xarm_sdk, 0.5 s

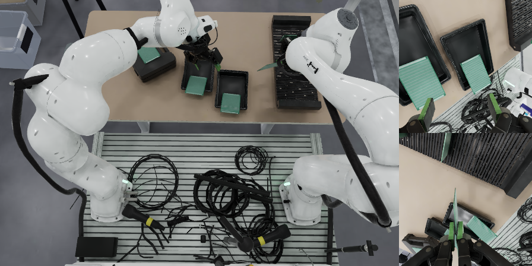R 432 -280 202, 24 27 -93, -89 -31 -32, 3. L 427 -6 154, -22 -39 -89, -33 -83 44, 82. Camera -215 18 1148, 35 1 -94, 2 -100 -1
right.set_servo_cartesian([432.1, -279.8, 201.9, -161.2, 9.4, -67.5])
right.set_gripper_position(31)
left.set_servo_cartesian([426.7, -6.2, 153.5, 153.6, 3.1, -22.9])
left.set_gripper_position(850)

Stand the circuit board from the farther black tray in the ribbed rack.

right.set_servo_cartesian([410.0, -352.4, 199.0, -174.0, 7.7, -83.7])
right.set_gripper_position(0)
left.set_servo_cartesian([402.7, 28.8, 121.1, 165.3, 2.1, -15.3])
